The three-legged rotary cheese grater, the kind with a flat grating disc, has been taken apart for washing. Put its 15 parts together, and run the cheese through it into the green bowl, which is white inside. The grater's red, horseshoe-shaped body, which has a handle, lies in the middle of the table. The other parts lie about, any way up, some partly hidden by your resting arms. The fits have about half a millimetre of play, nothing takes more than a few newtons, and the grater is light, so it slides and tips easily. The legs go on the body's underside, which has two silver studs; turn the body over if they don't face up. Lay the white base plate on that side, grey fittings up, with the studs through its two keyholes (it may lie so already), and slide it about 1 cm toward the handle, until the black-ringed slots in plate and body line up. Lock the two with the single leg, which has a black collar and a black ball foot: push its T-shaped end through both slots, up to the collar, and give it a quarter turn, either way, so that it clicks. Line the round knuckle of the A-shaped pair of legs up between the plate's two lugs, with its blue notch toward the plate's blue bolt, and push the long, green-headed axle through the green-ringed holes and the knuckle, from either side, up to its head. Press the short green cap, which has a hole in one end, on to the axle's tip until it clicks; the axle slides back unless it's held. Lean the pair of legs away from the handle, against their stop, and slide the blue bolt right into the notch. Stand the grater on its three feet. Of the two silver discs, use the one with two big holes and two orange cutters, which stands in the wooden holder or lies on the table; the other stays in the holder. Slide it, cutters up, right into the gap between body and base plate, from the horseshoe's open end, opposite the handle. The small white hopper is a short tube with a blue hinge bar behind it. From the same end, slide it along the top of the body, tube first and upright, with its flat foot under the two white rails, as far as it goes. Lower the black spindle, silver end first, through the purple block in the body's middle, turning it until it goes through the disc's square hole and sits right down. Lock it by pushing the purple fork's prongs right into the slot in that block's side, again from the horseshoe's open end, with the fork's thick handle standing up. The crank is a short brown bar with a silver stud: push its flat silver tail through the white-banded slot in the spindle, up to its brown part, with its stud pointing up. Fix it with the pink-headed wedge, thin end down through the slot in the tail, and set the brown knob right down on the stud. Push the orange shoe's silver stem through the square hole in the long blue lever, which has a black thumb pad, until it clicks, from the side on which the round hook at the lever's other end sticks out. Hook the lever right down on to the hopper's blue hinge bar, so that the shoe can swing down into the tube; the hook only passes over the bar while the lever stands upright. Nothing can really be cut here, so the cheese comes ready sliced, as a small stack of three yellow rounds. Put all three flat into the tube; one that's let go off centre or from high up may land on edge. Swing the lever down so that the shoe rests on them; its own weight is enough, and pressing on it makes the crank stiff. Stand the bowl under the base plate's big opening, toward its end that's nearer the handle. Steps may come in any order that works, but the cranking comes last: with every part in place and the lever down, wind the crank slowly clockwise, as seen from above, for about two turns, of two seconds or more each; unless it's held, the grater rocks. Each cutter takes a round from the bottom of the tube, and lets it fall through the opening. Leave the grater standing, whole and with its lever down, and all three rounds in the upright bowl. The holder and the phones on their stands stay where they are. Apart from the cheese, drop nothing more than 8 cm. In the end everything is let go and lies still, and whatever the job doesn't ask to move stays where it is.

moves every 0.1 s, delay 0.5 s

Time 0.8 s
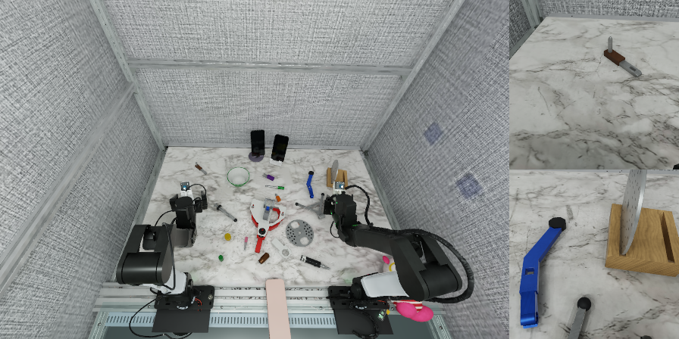C553 R584701368512548587599491492034 L430701368478537590598507521098

R483492491493508503500
R480492490491508503500
R478494488490508503500
R474496485488509503500
